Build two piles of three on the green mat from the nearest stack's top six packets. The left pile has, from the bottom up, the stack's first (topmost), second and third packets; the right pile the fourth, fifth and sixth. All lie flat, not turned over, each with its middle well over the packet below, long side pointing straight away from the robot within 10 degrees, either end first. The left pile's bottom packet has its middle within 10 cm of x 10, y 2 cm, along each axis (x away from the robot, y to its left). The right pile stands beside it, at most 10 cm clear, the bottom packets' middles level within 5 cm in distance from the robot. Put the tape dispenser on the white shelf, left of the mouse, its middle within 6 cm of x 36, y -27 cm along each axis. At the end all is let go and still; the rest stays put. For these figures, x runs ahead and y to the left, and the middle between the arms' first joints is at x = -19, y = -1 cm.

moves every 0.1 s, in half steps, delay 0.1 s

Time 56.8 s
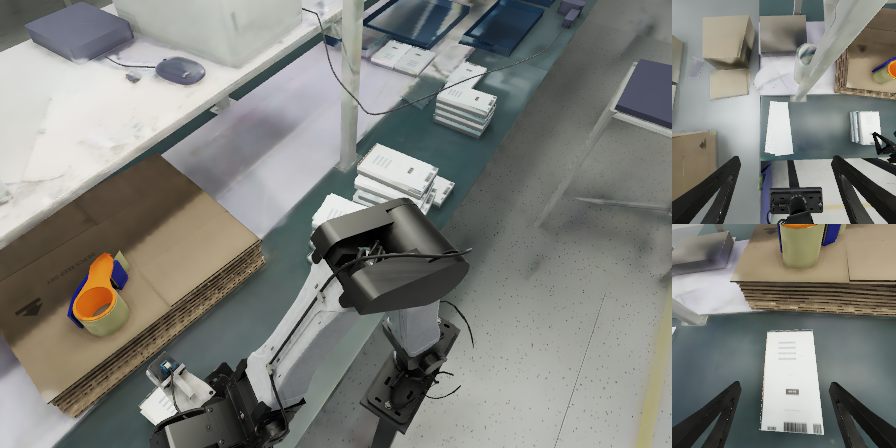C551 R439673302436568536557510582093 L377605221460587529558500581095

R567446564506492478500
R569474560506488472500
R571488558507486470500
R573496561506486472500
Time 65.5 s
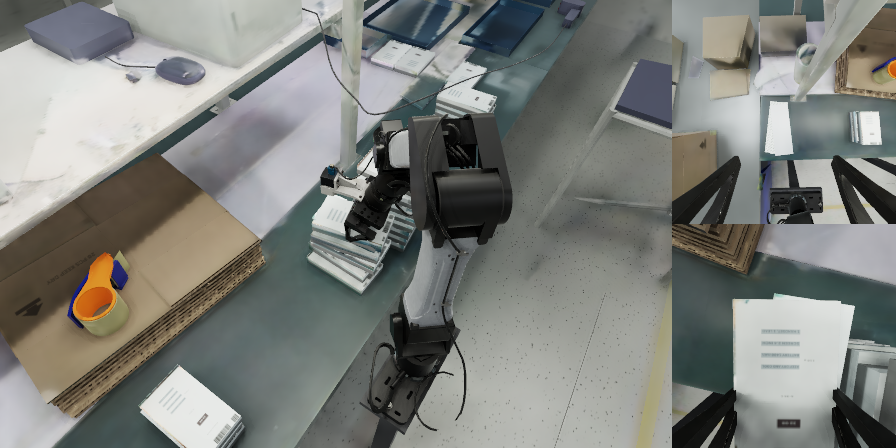C551 R507676393464592515536499593084 L377605221460587529558500581094

R500500502500502498494
R504490500500502498494
R506480501500502498504
R510468499
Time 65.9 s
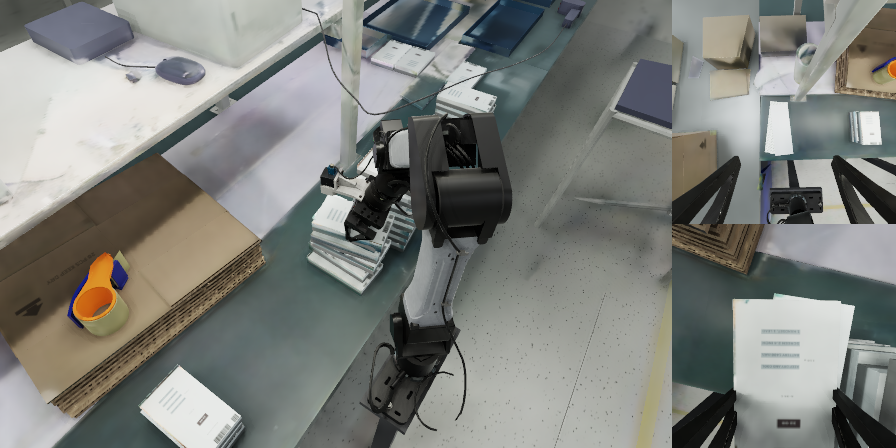C551 R507676393464592514536500593084 L377605221460587529558500581094

R510458499
R508462501
R506470501506500501500
R504478500506500501500
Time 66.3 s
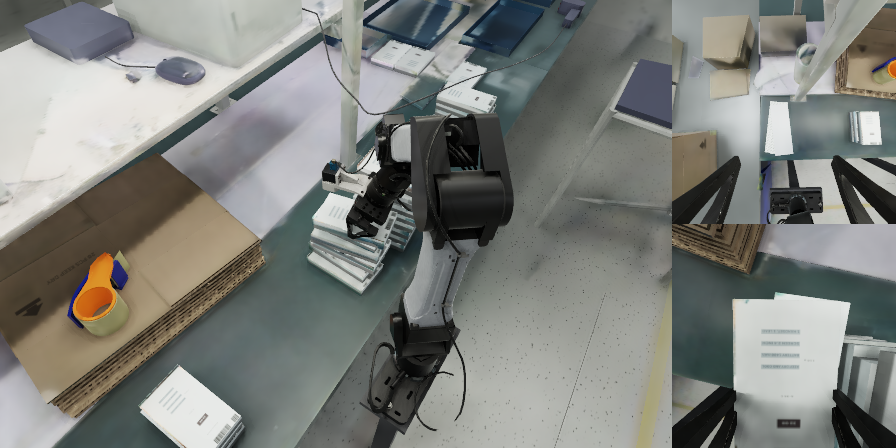C551 R508674393465593512537501593084 L377605221460587529558500581094

R504482502506500501500
R502482504508500501500
R499482506508498501500
R499484506508498501500
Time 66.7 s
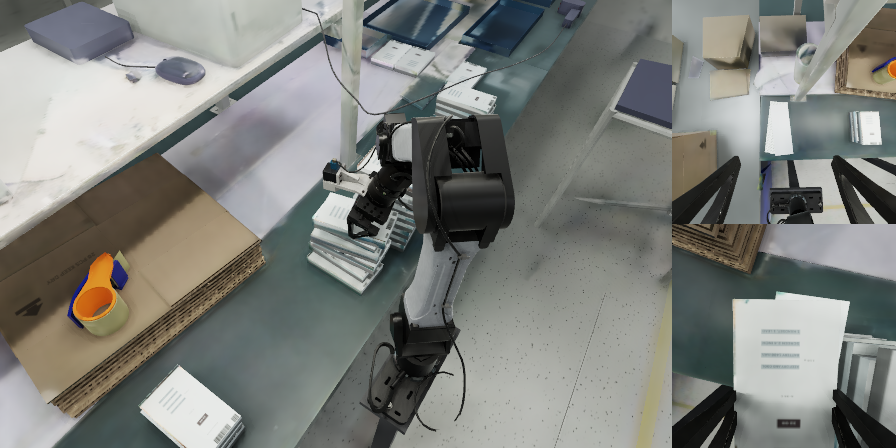C551 R509672393465593513537501593084 L377605221460587529558500581094

R500492502
hold
hold
hold
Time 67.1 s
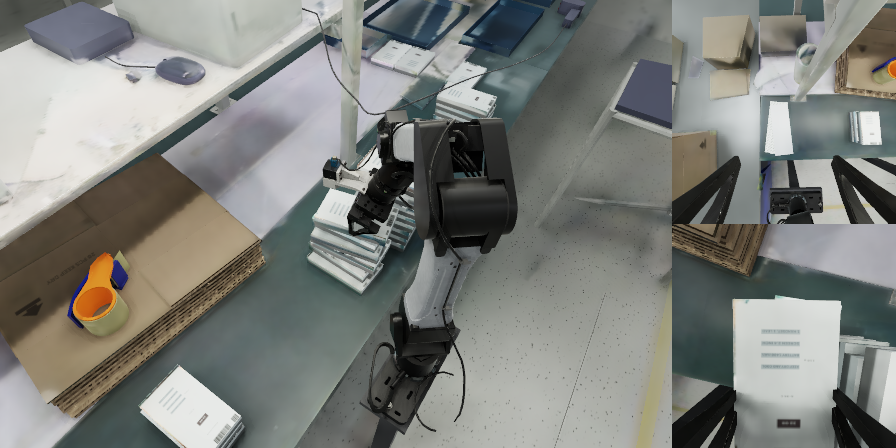C551 R509671393465592515536499593084 L377605221460587529558500581094

hold
R485502487
R470502475500502500500
R452502456500506500500
R437504444498510502500
R435506442498514502500
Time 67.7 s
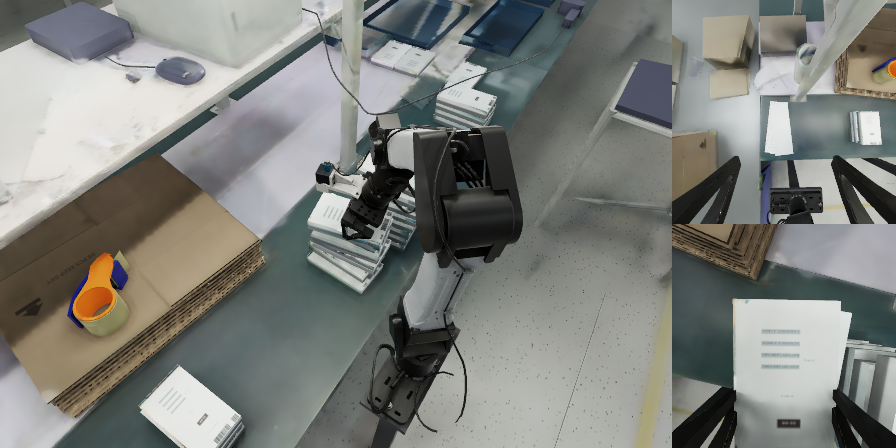C551 R504670388464592516535498594084 L377605221460587529558500581094

R436506448498518500500
R438510450500520500500
R438512450500522500500
R442518451502522500500
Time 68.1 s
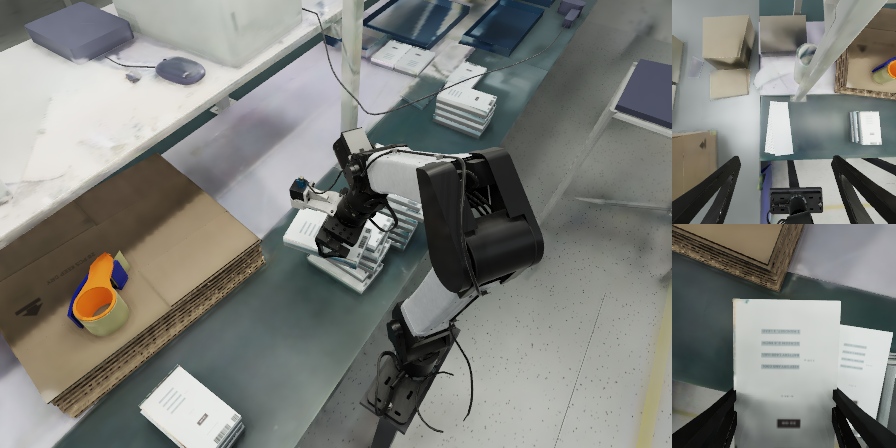C551 R493670378464592515536498593084 L377605221460587529558500581094

R444520453502524500500
R446524455504524500500
R448526457504526502500
R449532459506526503500
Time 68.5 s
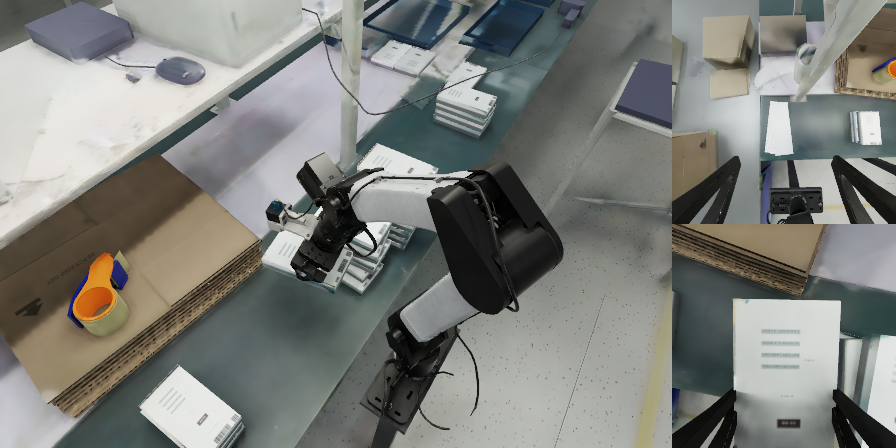C551 R483674366466593516540499592084 L377605221460587529558500581094

R449534459506526505500
R449536461508526505500
R447536461508526505500
R447540461508528505500
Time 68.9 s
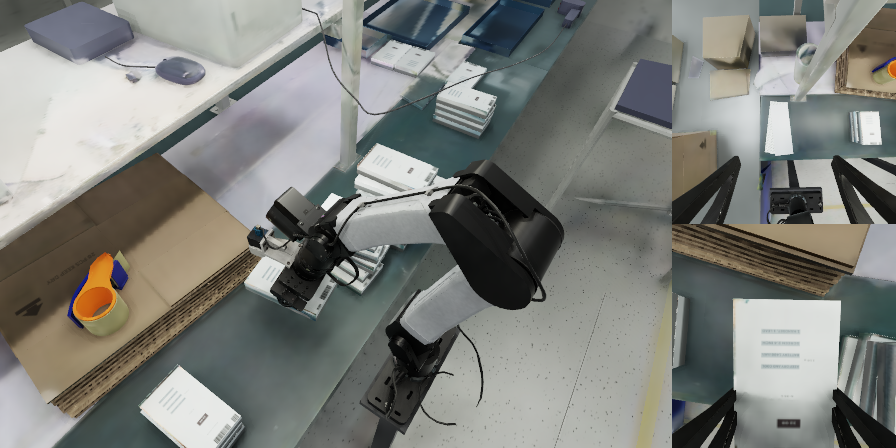C551 R477678357467593517543499590084 L377605221460587529558500581094

R447542461508528505500
R447542461508528505500
R447542463509528507500
R445542463509528507500
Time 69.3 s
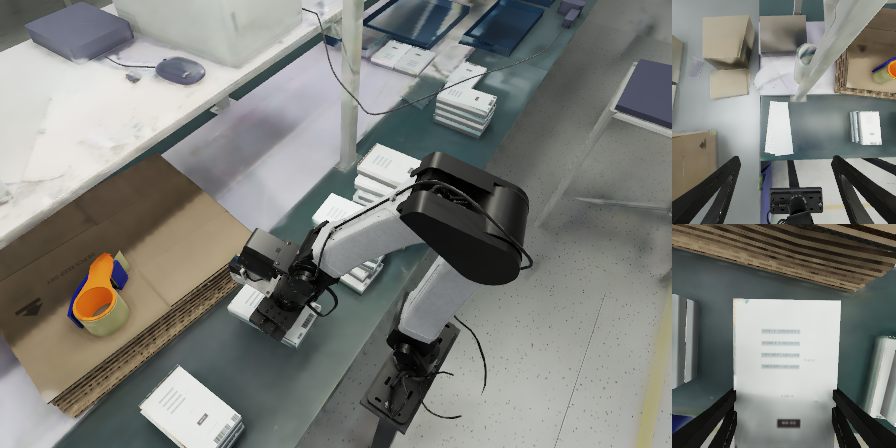C551 R469686345469593518548499588084 L377605221460587529558500581094

R445540463509526509500
R446546473509524511500
R445544485511520513500
R450536498511516513500
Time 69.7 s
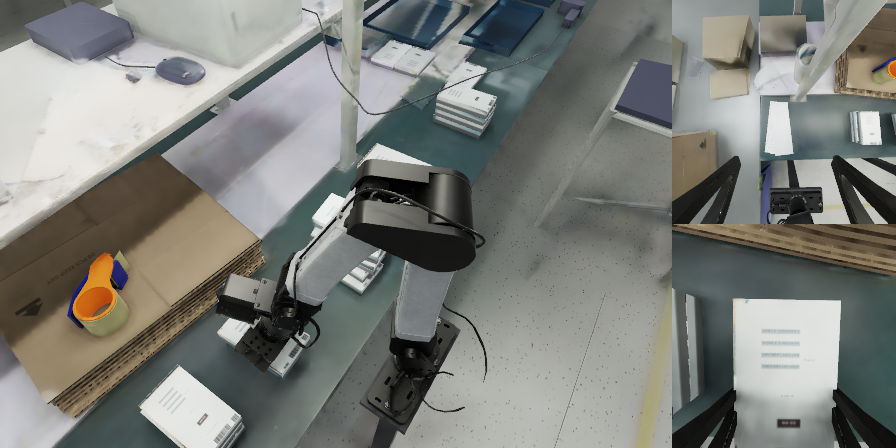C551 R464694336472594520553498585084 L377605221460587529558500581094

R459532508511514513500
R465526515511510513500
R470526517509508511500
R477524516509506509500
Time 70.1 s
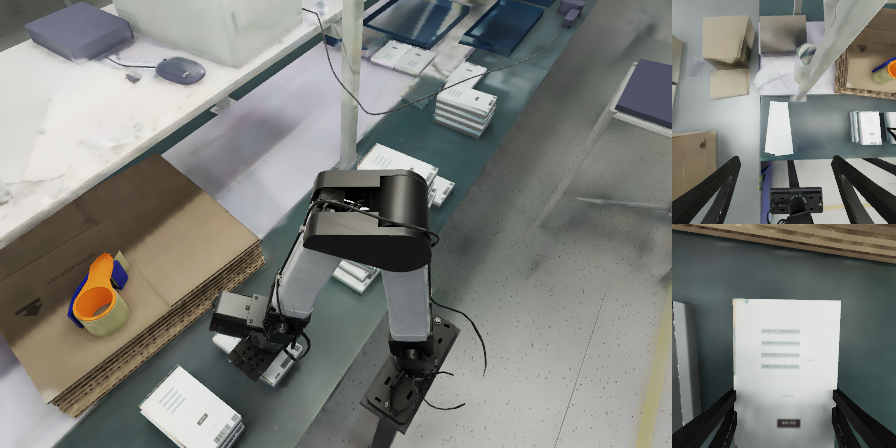C551 R460700335471593522556498583084 L377605221460587529558500581094

R481520514509506509500
R485518511507504507500
R491518507506504505500
R496520504504502500500
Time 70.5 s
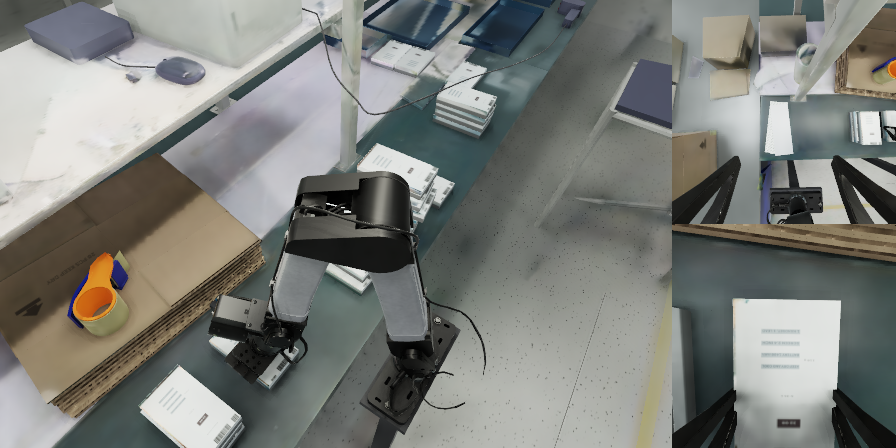C551 R458703335469593522556499583084 L377605221460587529558500581094

R500522500502500498500
R500518500
R496514502
R496510504
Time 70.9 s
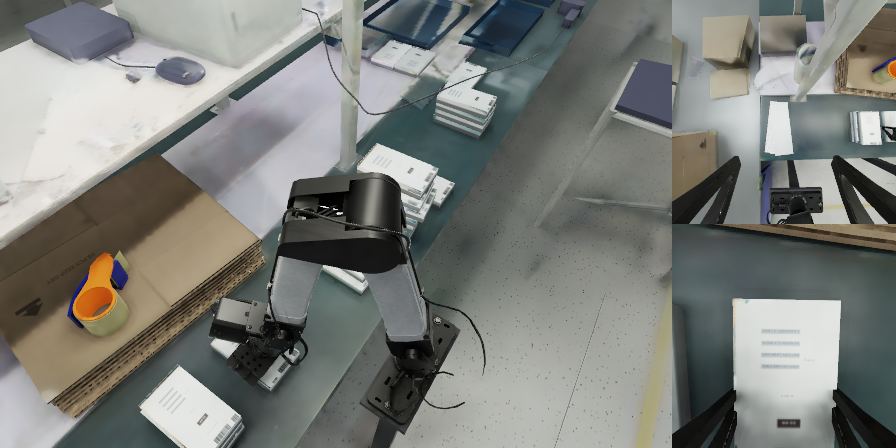C551 R459705335470593521556499583084 L377605221460587529558500581094

R495508506
R495508506506502503500
R497508506
R497506506
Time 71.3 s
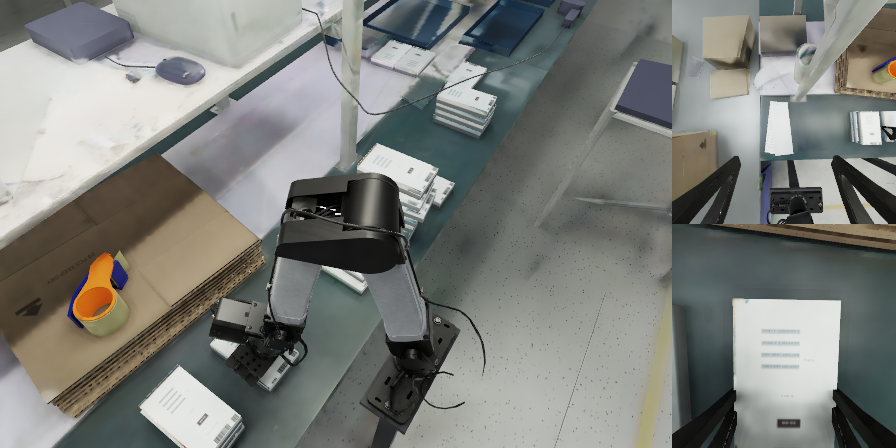C551 R458705335469593521556500583084 L377605221460587529558500581094

R499504506
hold
hold
R504500500
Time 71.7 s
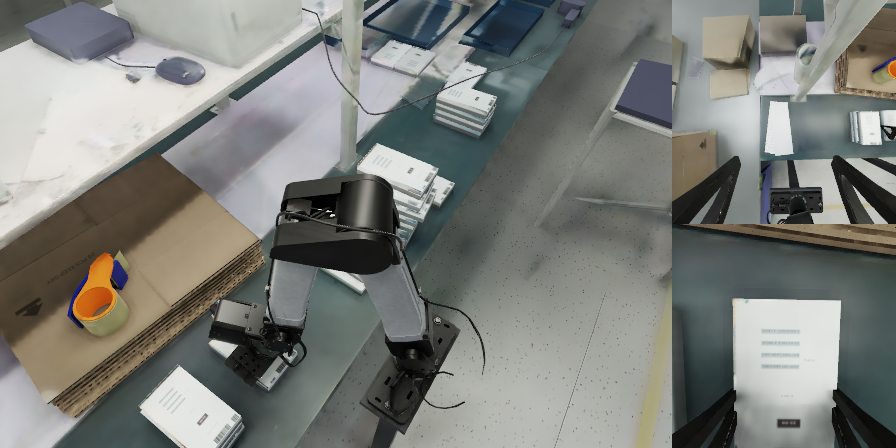C551 R458706336468592523556499583084 L377605221460587529558500581094

R504502498
R506502499
R506502499
R504502500
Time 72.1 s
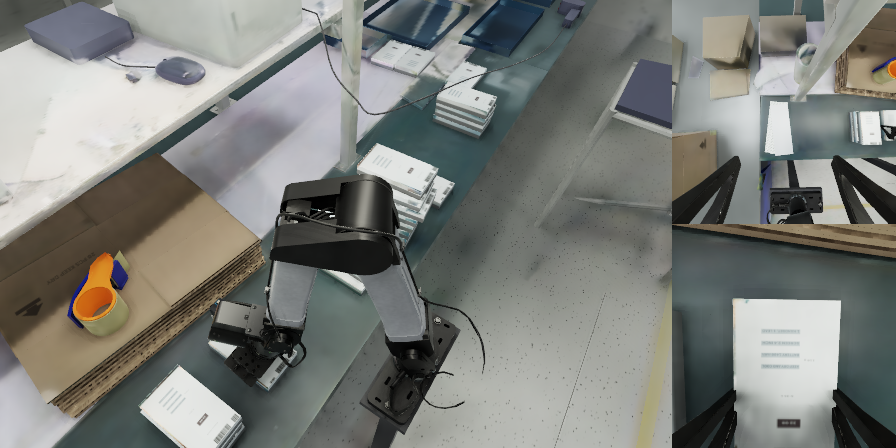C551 R458706336468592523556498583084 L377605221460587529558500581094

hold
hold
hold
R502500500500500500514
R502500500498500500511
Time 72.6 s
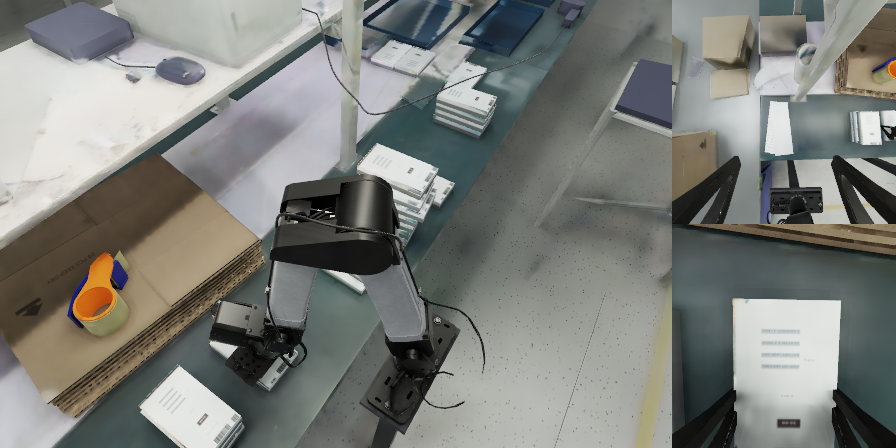C551 R458706336469592523556498583085 L377605221460587529558500581094

R502500500498500500508
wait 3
R500498498
R498496498
R496490498500498502500
R494480497500498504500
R492470497499500508500
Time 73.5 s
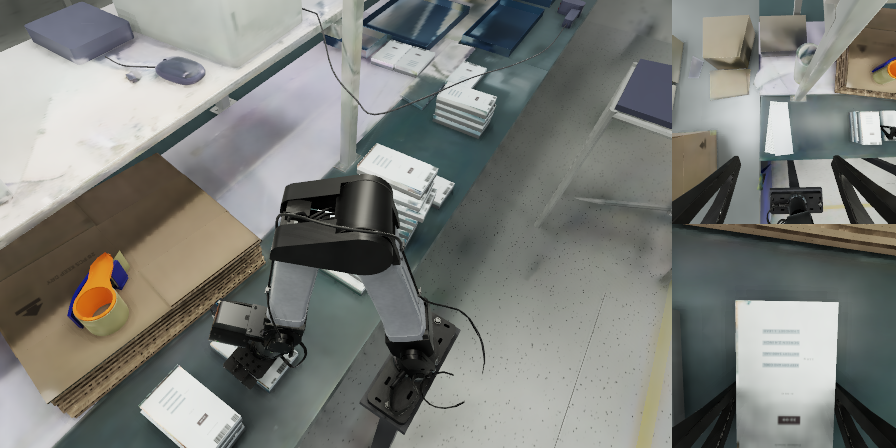C551 R458706336468592523556498583093 L377605221460587529558500581094

R494462499501500512500
R498456500501500512500
R500454500501500512500
R504434502499500510500
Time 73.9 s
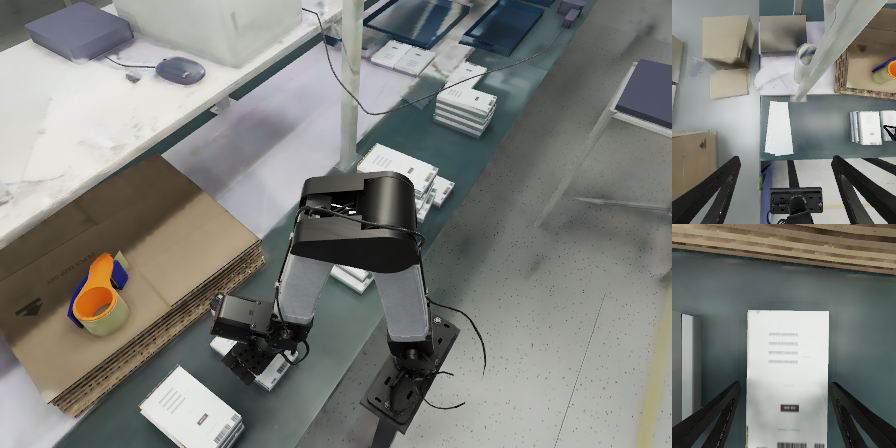C551 R457700336463590524556501583093 L377605221460587529558500581094

R512418505
R532406523500498500500
R553406541501498494500
R568416552501496486500
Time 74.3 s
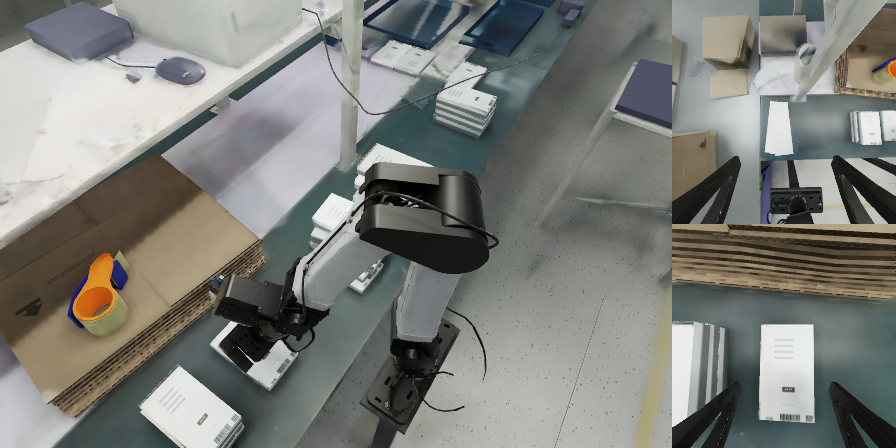C551 R458686338456586525557505582093 L377605221460587529558500581094

R572426550504492480500
R568440544504488480500
R565450540502486480500
R563458540502484482500
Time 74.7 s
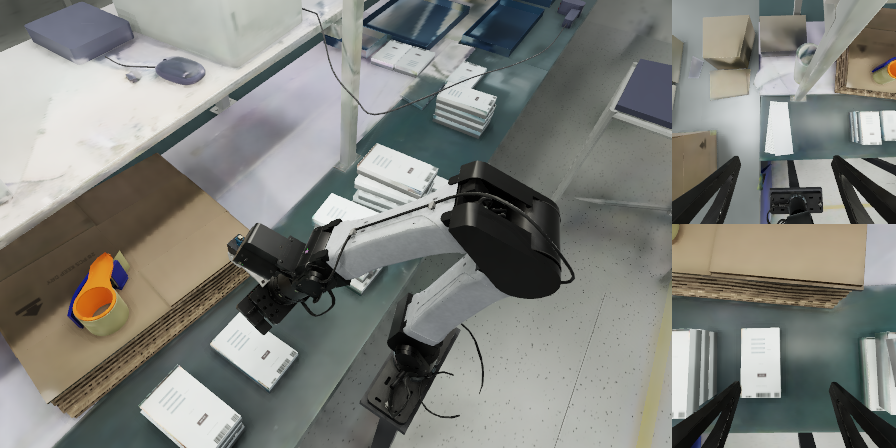C551 R467674349460587529560501580093 L377605221460587529558500581094

R559458539501484484500
R556462543503484486500
R554464545503484488500
R552470547503482490500
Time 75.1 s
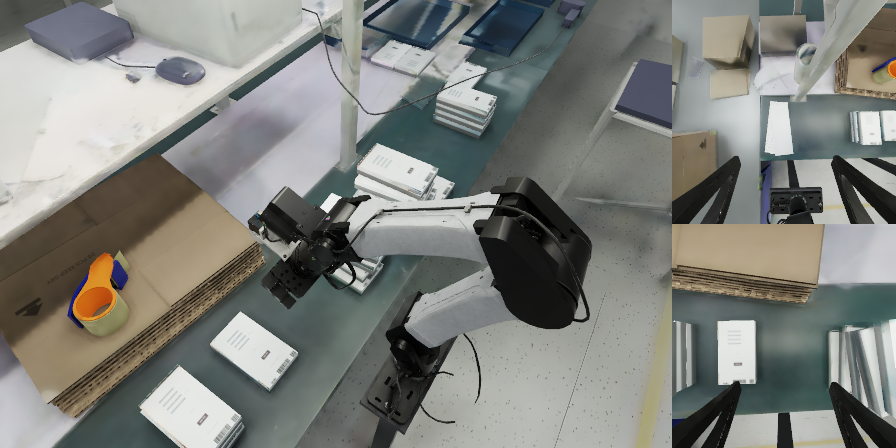C551 R478669358467589530559495581093 L377605221460587529558500581094

R550474547505482492500
R548478548505480494500
R546480550504480496500
R543480554506480497500
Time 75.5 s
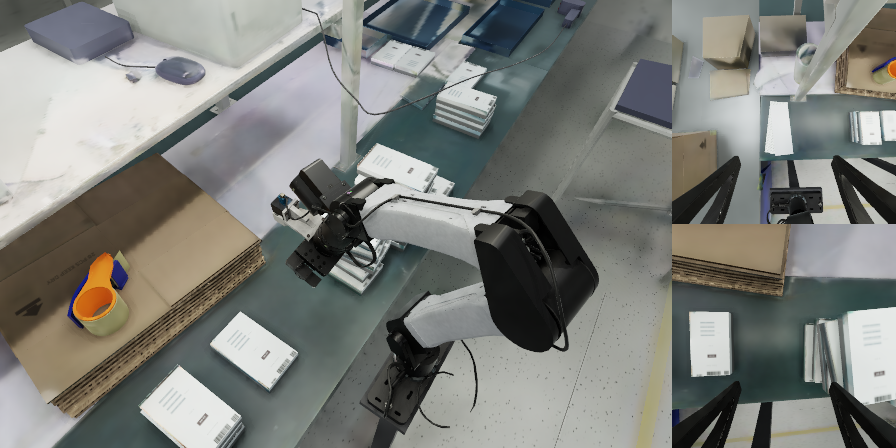C551 R488667367472591531558490581093 L377605221460587529558500581094

R539484554506480497500
R539488554507480495500
R541488558506480497500
R541486562506480497500
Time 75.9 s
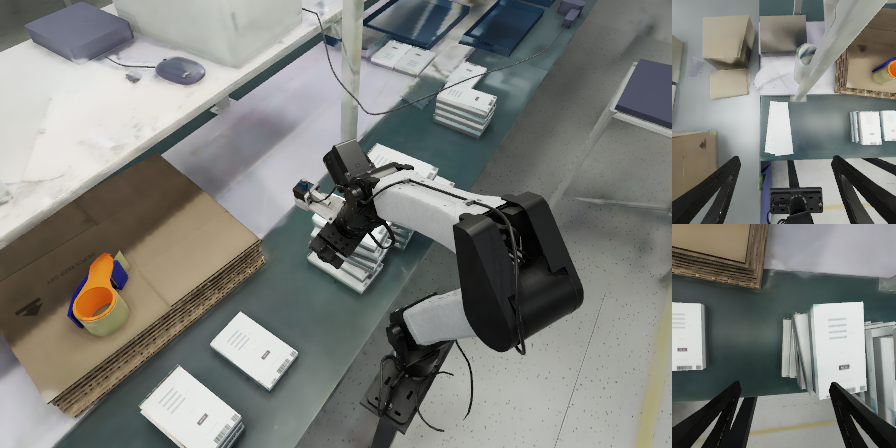C551 R498667376475591532556486582093 L377605221460587529558500581094

R537484561508480499500
R518484544508482501500
R513486539508484501500
R511490539508486503500
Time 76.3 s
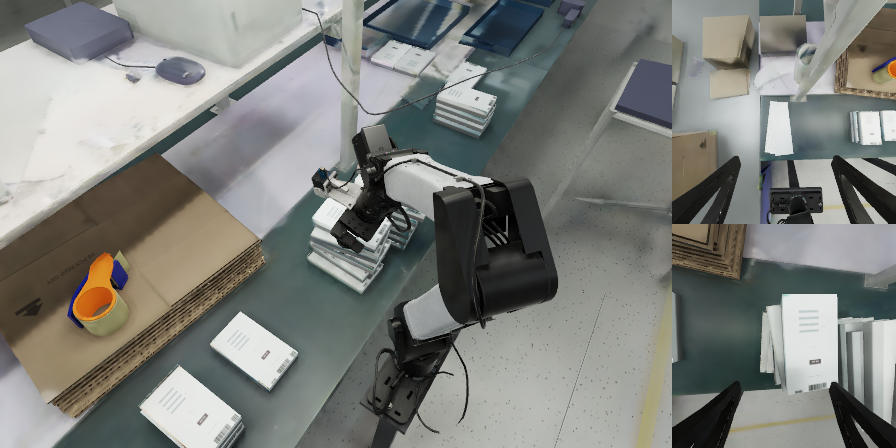C551 R506667384478592533554484583093 L377605221460587529558500581094

R512490543506488503500
R510490541506490503500
R501492534506490505500
R495496530505490507500
